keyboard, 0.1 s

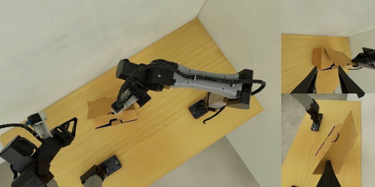R -52 707 38, -45 75 -49, -69 6 72, 0. L -256 682 -26, 29 66 69, 74 -61 28, 51. Camera 949, 0 99 12, 100 0 0

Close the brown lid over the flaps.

R> d3 f7 s7 L> x1
